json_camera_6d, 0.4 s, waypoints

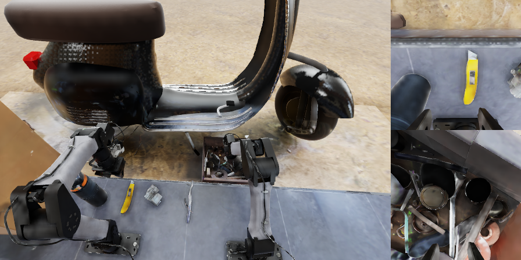R 231 208 994, 32 49 81, 47 66 -58, 32. L -335 188 739, 1 68 73, 100 4 -4, 52. Camera 974, 0 -65 -76
{"right": {"position": [0.231, 0.208, 0.994], "rotation": [0.823, -0.567, 0.019, 0.471, 0.664, -0.581], "gripper": 0.032}, "left": {"position": [-0.335, 0.188, 0.739], "rotation": [0.059, -0.729, 0.682, 0.998, 0.040, -0.044], "gripper": 0.052}}

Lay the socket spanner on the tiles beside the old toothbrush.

{"right": {"position": [0.237, 0.244, 1.049], "rotation": [0.828, -0.561, -0.010, 0.447, 0.672, -0.591], "gripper": 0.032}, "left": {"position": [-0.335, 0.188, 0.739], "rotation": [0.059, -0.729, 0.682, 0.998, 0.040, -0.044], "gripper": 0.052}}
